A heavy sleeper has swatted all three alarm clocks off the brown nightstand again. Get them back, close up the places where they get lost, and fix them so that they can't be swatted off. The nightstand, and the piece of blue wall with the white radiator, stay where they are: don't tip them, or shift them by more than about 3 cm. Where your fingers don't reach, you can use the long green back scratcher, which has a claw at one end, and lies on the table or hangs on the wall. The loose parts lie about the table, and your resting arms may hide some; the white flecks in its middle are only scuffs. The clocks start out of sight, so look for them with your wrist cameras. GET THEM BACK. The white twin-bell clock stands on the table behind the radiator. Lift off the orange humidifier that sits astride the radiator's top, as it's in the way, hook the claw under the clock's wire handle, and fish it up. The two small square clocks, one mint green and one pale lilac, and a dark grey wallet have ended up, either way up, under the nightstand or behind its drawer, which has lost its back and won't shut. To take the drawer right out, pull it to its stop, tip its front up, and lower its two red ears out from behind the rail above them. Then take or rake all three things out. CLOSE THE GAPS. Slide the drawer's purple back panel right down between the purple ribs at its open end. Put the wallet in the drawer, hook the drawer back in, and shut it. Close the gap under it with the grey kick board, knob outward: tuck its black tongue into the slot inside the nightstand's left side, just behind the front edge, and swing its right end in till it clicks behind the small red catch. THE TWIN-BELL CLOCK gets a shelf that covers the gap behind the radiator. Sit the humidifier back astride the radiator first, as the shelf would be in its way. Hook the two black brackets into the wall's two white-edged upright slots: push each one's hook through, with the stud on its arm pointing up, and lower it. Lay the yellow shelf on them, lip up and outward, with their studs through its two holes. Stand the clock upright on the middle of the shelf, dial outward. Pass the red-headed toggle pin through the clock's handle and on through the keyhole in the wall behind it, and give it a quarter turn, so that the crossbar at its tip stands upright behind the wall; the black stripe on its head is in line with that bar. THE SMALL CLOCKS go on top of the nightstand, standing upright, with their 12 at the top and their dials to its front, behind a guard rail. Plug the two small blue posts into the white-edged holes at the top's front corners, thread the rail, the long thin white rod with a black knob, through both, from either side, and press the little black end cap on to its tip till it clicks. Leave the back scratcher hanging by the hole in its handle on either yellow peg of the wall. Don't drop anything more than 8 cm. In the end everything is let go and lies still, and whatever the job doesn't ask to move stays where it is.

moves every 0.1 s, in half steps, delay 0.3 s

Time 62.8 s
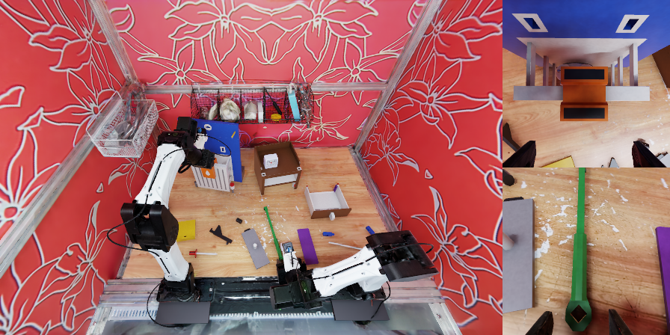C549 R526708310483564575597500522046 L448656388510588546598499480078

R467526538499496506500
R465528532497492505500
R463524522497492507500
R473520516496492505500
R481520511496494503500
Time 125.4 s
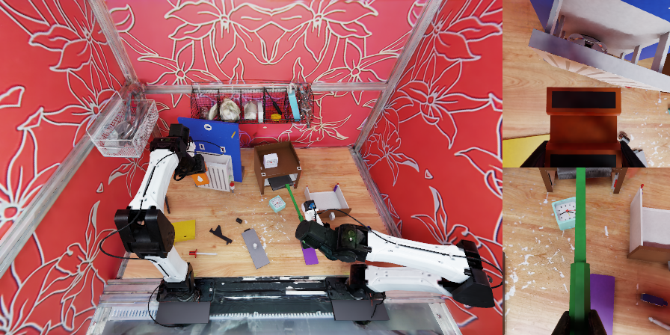C549 R545680330487573567598499520016 L442661380511592538598483512054

L482554472466448478490
L483554470465448479490
L484552468465448479490
L482552467465448479490
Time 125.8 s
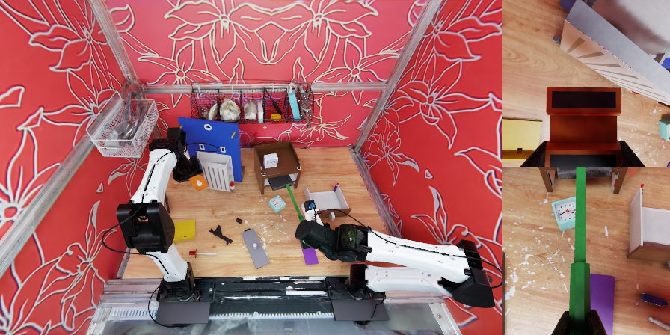C549 R545680330487573567598499520016 L439667379513595530590476536054

L482552467465446481490
L485554466465446481490
L487552465464446483490
L486550465464446483490
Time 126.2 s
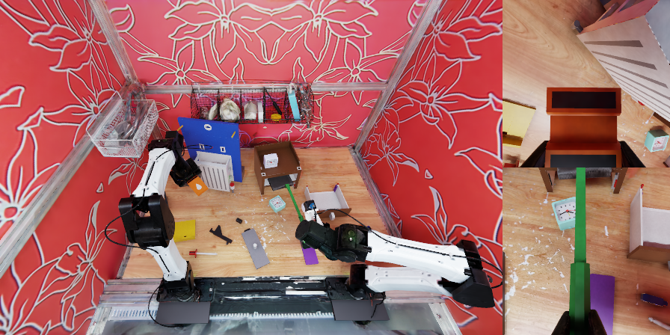C549 R545680330487573567598499520016 L437672378515596523579475556054

L485548466462446482490
L485548466461446484490
L488548470461446484490
L489544473463446485490
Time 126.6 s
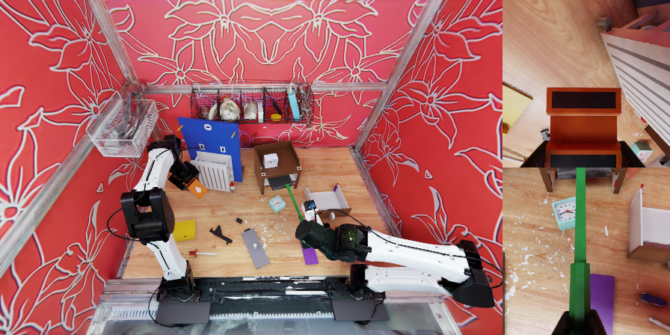C549 R545680330487573567598499520016 L434678377517597515558478578054

L483544499470450488490
L479546521476456489490
L484536521484468492490
L489544508487478494490
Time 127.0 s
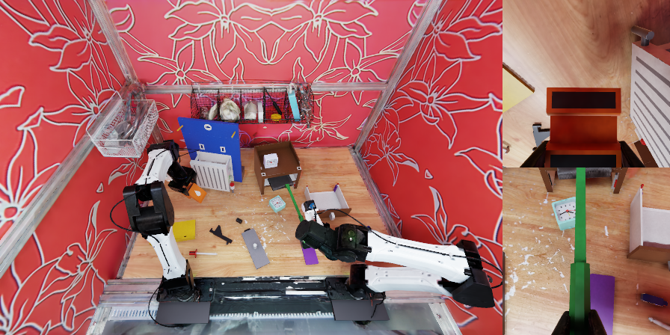C549 R545680330487573567598499520016 L431686377521598506536487592054

L495546497488484497490
L496550494488488497490
L498550486486490496490
L500548476485492495490
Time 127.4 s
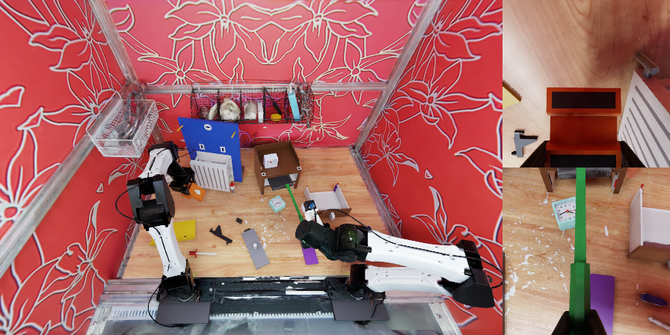C549 R545680330487573567598499520016 L428692382523597504523490597054

L503540470485494495490
L502536468484494497490
L503536466482494496490
L503536466482494496490
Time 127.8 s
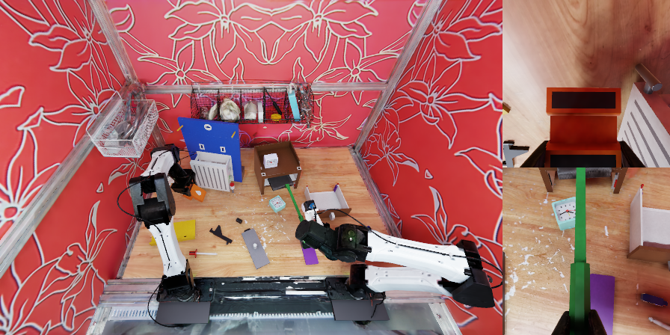C549 R545680330487573567598499520016 L428697384523597504521491597054

L504534464482496496490
L504534462482496496490
L504530464482496496490
L503524466484496497490
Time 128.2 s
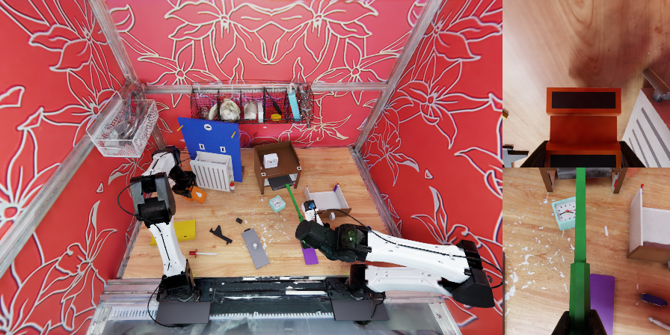C549 R545680330487573567598499520016 L428700383523597503520492598054

L502520468484496497490
L502516468486496496490
L503516466486496496490
L503516466485496495490
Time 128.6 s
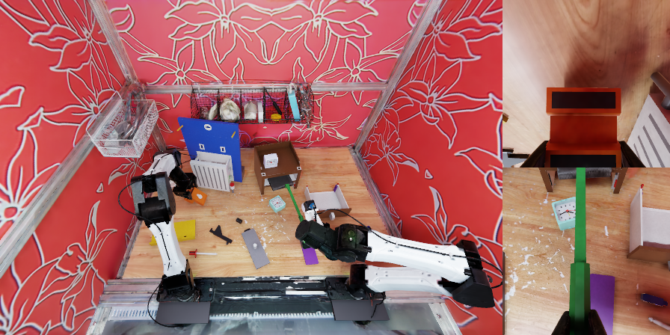C549 R545680330487573567598499520016 L428702383523597502520493598054

L502510472486496496490
L502504481490496498490
L502502486492498498490
L502502490
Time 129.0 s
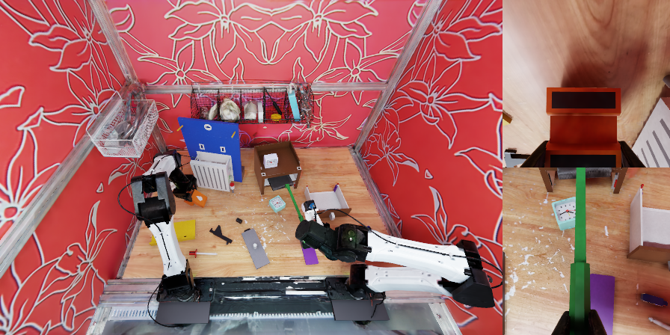C549 R545680330487573567598499520016 L428704381524597499519496598054

L502502492
L502502496
hold
hold
